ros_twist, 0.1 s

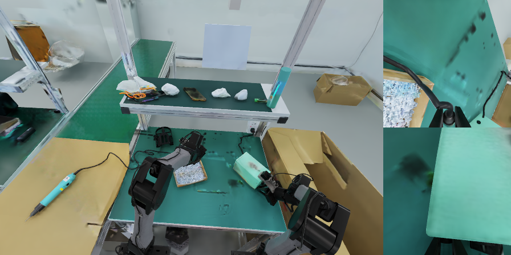R 299 -289 34, 51 51 -70, 73 -69 3, 14. L 464 16 75, 57 -31 -76, 53 -57 63, 15. Camera -94 55 858, 69 2 -72, 6 -100 3

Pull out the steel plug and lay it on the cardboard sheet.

right_twist: {linear: {x: -0.015, y: 0.026, z: 0.014}, angular: {x: 0.11, y: 0.03, z: 0.03}}
right_gripper: {position: 0.027}
left_twist: {linear: {x: -0.041, y: 0.130, z: 0.062}, angular: {x: 0.21, y: -0.15, z: 0.02}}
left_gripper: {position: 0.000}
